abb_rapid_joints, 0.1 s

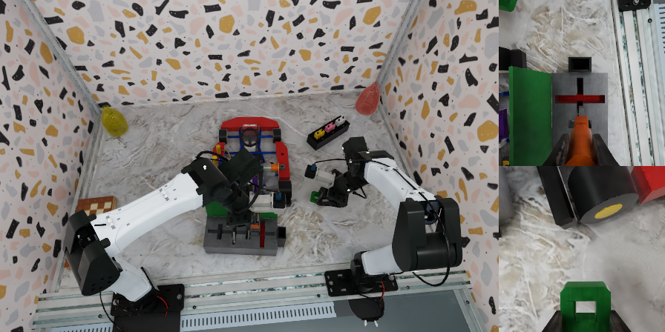R joints 0 81 50 -53 -27 -64, 240 -226 72, 9 45 -89, 92 -39 -11, 36. L joints -56 89 79 -61 17 38, 146 -12 180, -7 -43 -90, -99 13 1, 19. Camera -157 17 910, 54 -3 -84, -8 -100 -2
T_ROB_R: MoveAbsJ [0.0,81.1,49.7,-53.2,-26.9,-64.0], vmax, fine, tool0;
T_ROB_R: g_MoveTo 35.9;
T_ROB_L: MoveAbsJ [-56.3,89.4,79.4,-61.0,17.4,37.6], vmax, fine, tool0;
T_ROB_L: g_MoveTo 18.8;

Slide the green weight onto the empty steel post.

T_ROB_R: MoveAbsJ [0.1,81.5,51.1,-50.7,-34.6,-51.3], vmax, fine, tool0;
T_ROB_R: g_MoveTo 24.8;
T_ROB_L: MoveAbsJ [-56.2,90.1,78.6,-59.7,17.4,37.7], vmax, fine, tool0;
T_ROB_L: g_MoveTo 5.4;
